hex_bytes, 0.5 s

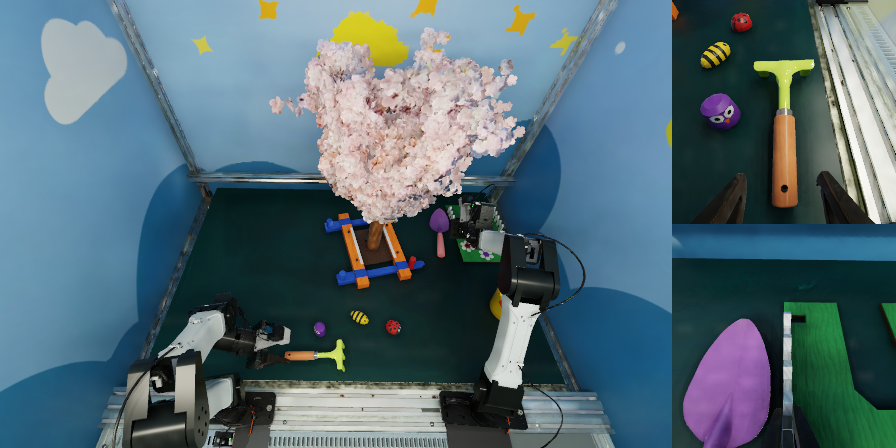R 441 840 697, 0 64 76, 100 1 0, 6. L -121 808 248, 84 55 0, 0 -1 -100, 48. Camera 870, 1 77 64, 100 -1 0

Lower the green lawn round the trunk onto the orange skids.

7FB5436248517FA7C7FFF7FF7FC8008067FE807774
